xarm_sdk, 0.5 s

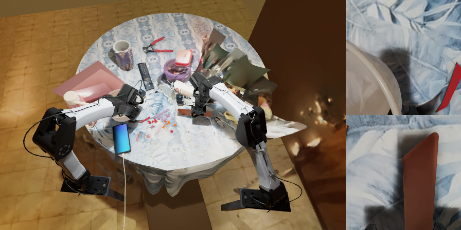R 399 -73 45, -2 22 -97, 100 -1 -2, 54. L 366 234 62, 42 -9 -90, -51 -85 -15, 13. Camera -108 3 924, 48 3 -88, 8 -100 1
right.set_servo_cartesian([399.4, -73.4, 45.5, -178.7, -12.9, 88.9])
right.set_gripper_position(501)
left.set_servo_cartesian([366.1, 233.8, 61.6, -170.6, -23.6, -35.1])
left.set_gripper_position(122)

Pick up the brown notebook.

right.set_servo_cartesian([415.8, -86.7, 47.9, -179.4, -13.3, 90.8])
right.set_gripper_position(513)
left.set_servo_cartesian([365.8, 233.6, 88.0, -170.1, -23.4, -35.3])
left.set_gripper_position(0)
